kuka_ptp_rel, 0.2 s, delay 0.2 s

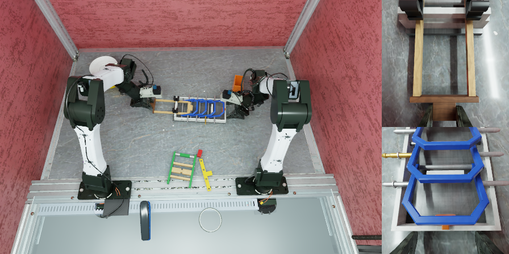R joints -2 112 65 -40 -40 -86, 345 -211 24, 6 64 -77, 100 -9 0, 70. L joints -10 120 84 -51 31 84, 377 147 37, -5 -51 -86, -100 8 1, 26. Camera -195 -17 917, 46 -2 -89, -3 -100 0

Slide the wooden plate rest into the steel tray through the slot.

R: GRIP(70.1)
L: PTP_REL {A1 -0.42, A2 -0.07, A3 -0.06, A4 0.23, A5 -0.05, A6 -0.50}
L: GRIP(23.5)
